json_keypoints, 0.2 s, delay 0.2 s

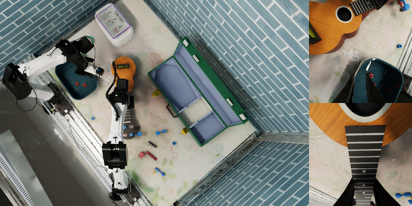R 280 26 54, 0 1 -100, 83 -56 -1, 36. L 246 250 109, 2 -43 -90, -89 -42 18, 25. Camera 307 -181 1269, 8 10 -99, 77 -64 0
{"right": {"points": [280.7, 25.4, 173.9, 257.2, 42.2, 54.1, 303.5, 10.6, 53.7]}, "left": {"points": [243.1, 301.5, 216.9, 226.1, 240.3, 112.6, 266.0, 259.1, 104.7]}}

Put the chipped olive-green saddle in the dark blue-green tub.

{"right": {"points": [280.7, 25.4, 173.9, 272.0, 32.1, 54.0, 288.5, 20.8, 53.8]}, "left": {"points": [362.1, 236.3, 230.1, 350.5, 199.1, 114.4, 377.9, 233.7, 109.1]}}
